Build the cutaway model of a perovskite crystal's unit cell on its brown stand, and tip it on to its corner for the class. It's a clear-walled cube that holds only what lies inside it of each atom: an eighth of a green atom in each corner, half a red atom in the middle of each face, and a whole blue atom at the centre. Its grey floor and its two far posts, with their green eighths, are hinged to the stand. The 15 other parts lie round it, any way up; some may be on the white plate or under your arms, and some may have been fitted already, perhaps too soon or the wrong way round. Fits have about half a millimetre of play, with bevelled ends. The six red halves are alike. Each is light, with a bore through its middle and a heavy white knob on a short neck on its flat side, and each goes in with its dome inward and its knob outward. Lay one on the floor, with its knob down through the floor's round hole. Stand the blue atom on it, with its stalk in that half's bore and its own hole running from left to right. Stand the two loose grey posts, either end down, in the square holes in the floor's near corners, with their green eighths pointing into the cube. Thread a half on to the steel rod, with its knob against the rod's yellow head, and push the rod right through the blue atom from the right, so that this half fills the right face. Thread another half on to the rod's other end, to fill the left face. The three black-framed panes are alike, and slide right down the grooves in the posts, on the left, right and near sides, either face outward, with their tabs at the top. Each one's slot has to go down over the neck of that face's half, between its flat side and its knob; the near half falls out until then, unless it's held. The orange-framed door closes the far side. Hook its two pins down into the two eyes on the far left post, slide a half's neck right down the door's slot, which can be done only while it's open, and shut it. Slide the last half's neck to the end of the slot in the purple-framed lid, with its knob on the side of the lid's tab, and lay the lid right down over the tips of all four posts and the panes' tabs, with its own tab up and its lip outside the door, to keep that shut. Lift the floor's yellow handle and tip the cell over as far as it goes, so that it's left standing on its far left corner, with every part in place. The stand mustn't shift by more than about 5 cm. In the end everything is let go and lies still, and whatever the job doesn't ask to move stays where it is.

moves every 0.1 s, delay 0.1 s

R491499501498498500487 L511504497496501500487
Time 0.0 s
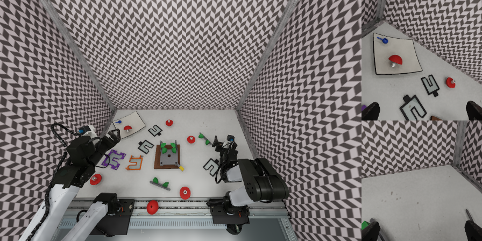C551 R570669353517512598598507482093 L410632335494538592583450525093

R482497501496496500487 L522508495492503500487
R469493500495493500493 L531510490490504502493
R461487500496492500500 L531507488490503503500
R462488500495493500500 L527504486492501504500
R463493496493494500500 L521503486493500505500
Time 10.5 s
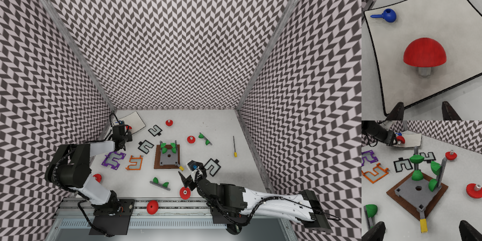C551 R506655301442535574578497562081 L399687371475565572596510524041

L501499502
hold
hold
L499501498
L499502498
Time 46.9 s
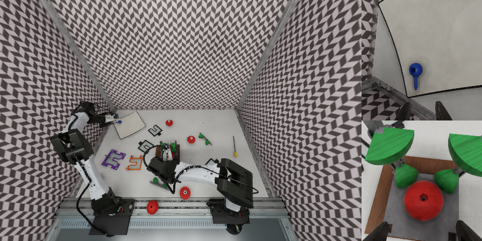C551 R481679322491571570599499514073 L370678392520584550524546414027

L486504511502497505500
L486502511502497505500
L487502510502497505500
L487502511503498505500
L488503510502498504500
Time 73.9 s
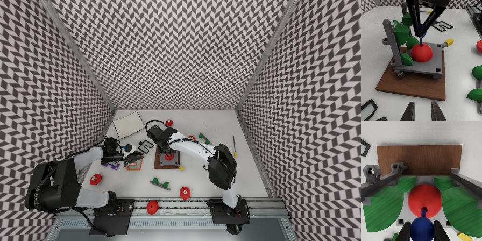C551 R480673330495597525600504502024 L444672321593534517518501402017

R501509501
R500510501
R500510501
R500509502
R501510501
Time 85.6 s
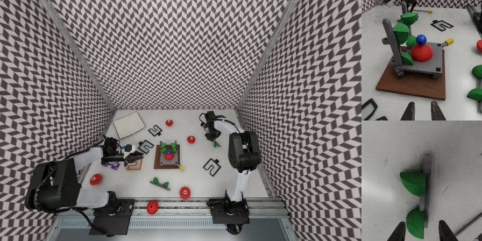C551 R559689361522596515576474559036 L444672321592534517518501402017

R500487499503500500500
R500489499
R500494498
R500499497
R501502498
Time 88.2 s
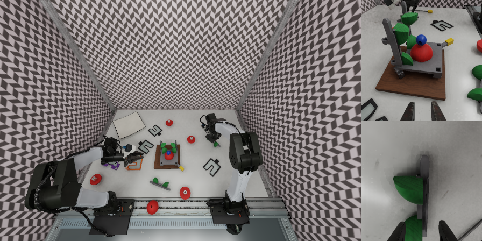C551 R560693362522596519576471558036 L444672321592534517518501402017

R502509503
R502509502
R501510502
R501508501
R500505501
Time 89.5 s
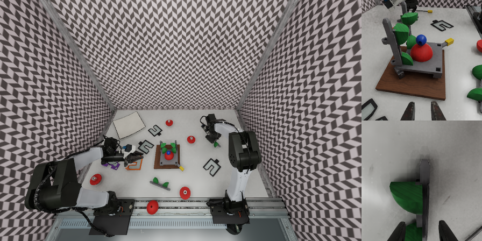C551 R561695362523596519576471558036 L444672321592534517518501402017

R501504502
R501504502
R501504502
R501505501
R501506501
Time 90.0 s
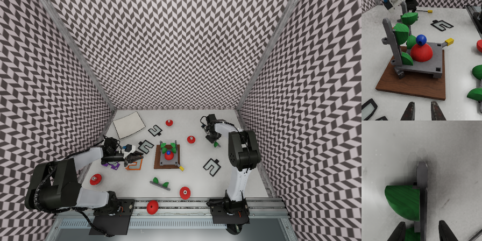C551 R561697363523596519576470557036 L444672321592534517518501402017

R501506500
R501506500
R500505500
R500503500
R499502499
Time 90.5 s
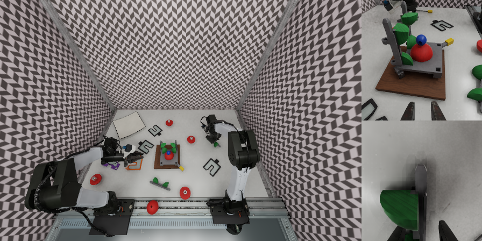C551 R562698364523596519576470557036 L444672321592534517518501402017

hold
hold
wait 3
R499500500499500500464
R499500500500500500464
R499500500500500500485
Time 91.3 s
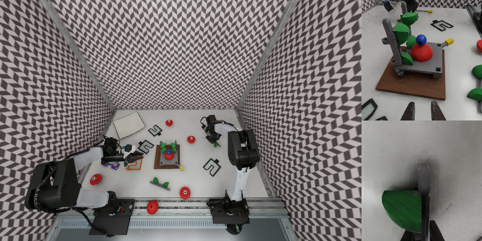C551 R562699363523596519576471558014 L444672321592534517518501402017

R500500500500500500487
R500500500500500500487
R500500500500500500487
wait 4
R500491500 L500500500500500500511
R500483500 L500500500500500500511
R500475500 L500500500500500500506
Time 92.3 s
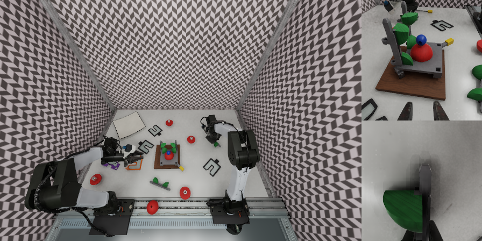C551 R562699363523596518576471558013 L444672321592534517518501402027

R499467501
R499461504
R500457503
R490452502505498504490 L504490503499502499500
R480449501506497508490 L507480506497503499500
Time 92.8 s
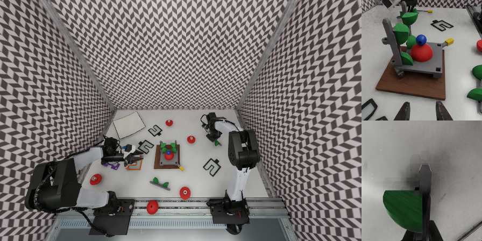C551 R562692363523596515576472559013 L444672321592534517518501402027

R464444501509493514490 L511466511497504499500
R448439501511490519490 L514456513496505499500
R444443499512489521490 L514459509495504498500
R447447499511490521490 L513465506495503498500
R453454498510491520490 L512473502494503498500
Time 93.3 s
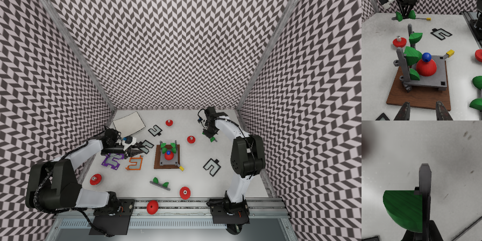C551 R547676362503597525574481564013 L447659327593534512513500401027

R455457497510491519490 L512475502495503498500
R454456496510491519490 L512475503496503499500
R453454495511490520490 L511477503497503499500
R453453494511490520490 L511479503497503499500
R453453493511490521490 L511480503497503499500
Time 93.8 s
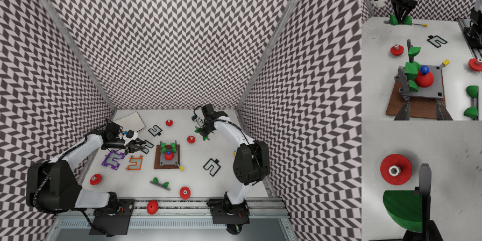C551 R532667360483594530569490572013 L451651328594534507509497400027

R454455492511490520490 L512482503497503499500
R454455490511489521490 L512483503497504499500
R454455488510489521490 L512484503497504499500
R456457486509489520490 L511486504497503499500
R456456484509488521490 L512486502496503499500
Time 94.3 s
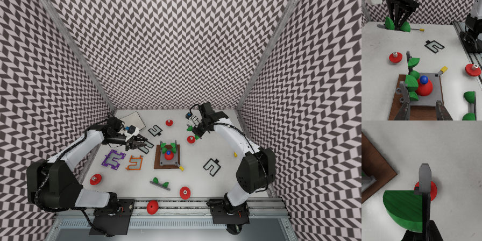C551 R519658356463587532561497579013 L455645329594534503505497400027

R457456481510487521490 L513485502496503499500
R460457482509488521490 L512485503496504499500
R460456480509487521490 L513485502497504499500
R459455479510485522490 L513485502496504499500
R463458479509486520490 L513486500496503499500
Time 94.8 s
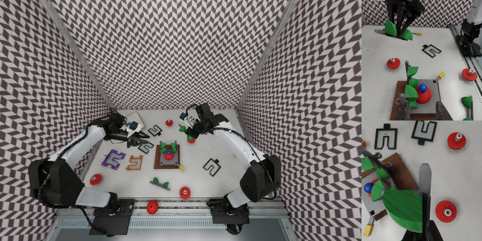C551 R506650349444578530550503587013 L458640330594534499501495400027

R462458475509485521490 L513484500497503499500
R461458472509484522490 L514482500497504499500
R468462475509486519490 L513484500497503499500
R469465474508485519490 L513483500497504498500
R472467474508485519490 L513485498497504499500
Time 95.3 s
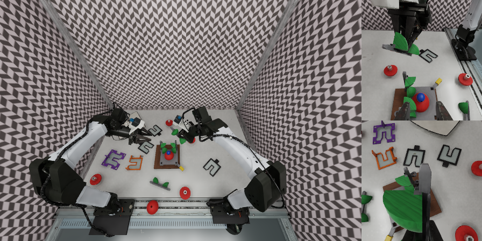C551 R495644340428566522535506594013 L463634330594534495496494400027

R473470473508485518490 L513483499497504499500
R477474475507487517490 L512484498498503498500
R481475479507489515490 L510487498498502498500
R484477482507490513490 L508490498498502498500
R486478484506492512490 L508488499
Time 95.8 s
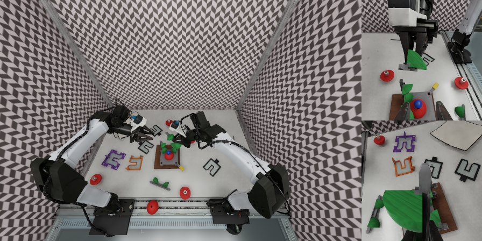C551 R489644332419557513522509597013 L466630329594533491493493400027

R488478485506492511490 L507488500
R490478486506493511490 L507489500500502498500
R490477487505493510490 L507490499
R490478487505493510490 L507490499500503498500
R490478487505494510490 L507491500
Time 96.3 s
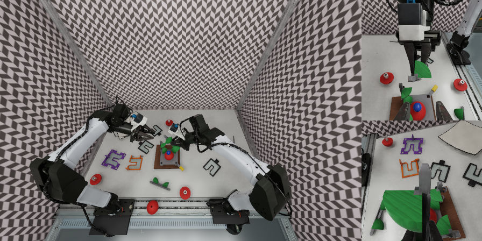C551 R487645329416554509517510598013 L467627328594533490492493401027

R492479489505495509490 L506492500
R493477491505496509490 L505494500
R494475494506496509490 L504496500
R495475494505496508490 L504496501
R495476493505496508490 L504496501
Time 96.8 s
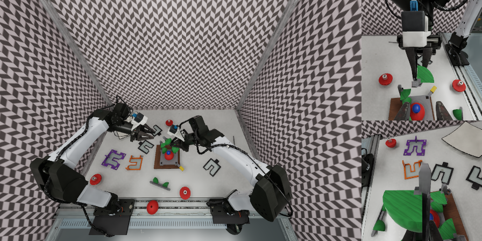C551 R486646327415552507514510599013 L468626328594533489491493401027

R495477494505497507490 L504496501
R496479495505497507490 L504496501
R497486497503498504490 L503496500
R498495499 L502497500
L501498500
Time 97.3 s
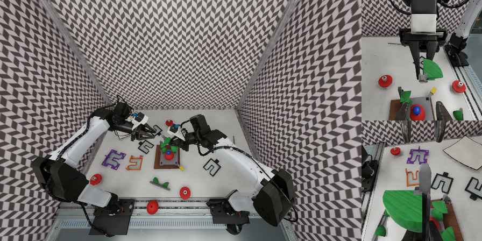C551 R485640325412546507511506599013 L469625328594532488490493401027

hold
hold
hold
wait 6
L506500504501499499500
L512500506501498497500
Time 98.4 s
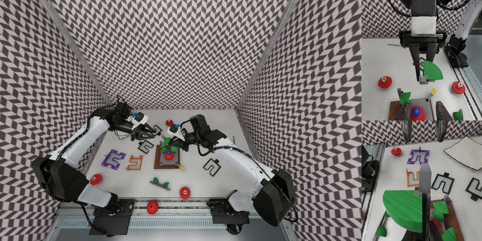C551 R485640325412546507510506599013 L469625328594531488490493401027

L516503503500498497500
L516506499499499497500
L513501497
L511497497503499498500
L506495497503498499500
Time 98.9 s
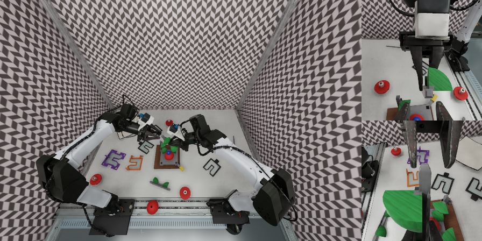C551 R484640326412546507510506599013 L476628329595529487489490401027

L505497497503498499500
L505499497
L505500496
L505501495502499501500
L504501495
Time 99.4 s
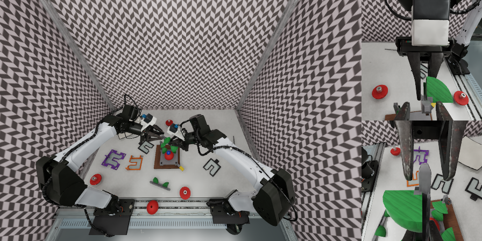C551 R484640326412547507511506599013 L479628328595527486488490401027

L502501496503499502500
L500502497503498502500
L498501499503498502500
L497501500503497502500
L497501499503497502500
